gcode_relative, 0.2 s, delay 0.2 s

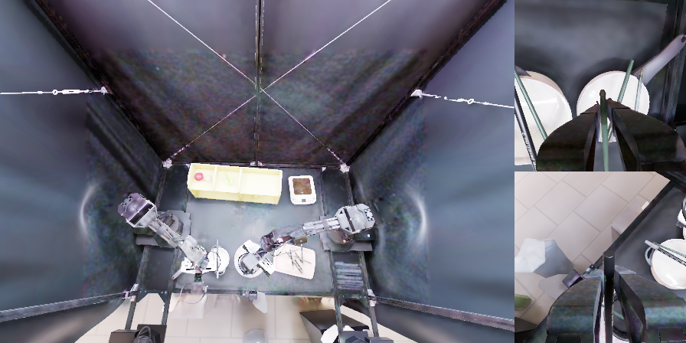R -215 29 306, -56 53 -64, 73 69 -7, 3. L -203 265 131, -16 23 -96, -6 97 24, 4. Camera -216 3 1248, 44 -1 -90, 2 -100 2

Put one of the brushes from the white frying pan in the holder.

T1 G91 G1 X-2.7 Y6.2 Z-26.6 A2.2 B0.3 C2.4 S0.0
T2 G91 G1 X-0.4 Y-4.7 Z4.4 A0.0 B0.9 C0.4 S0.0
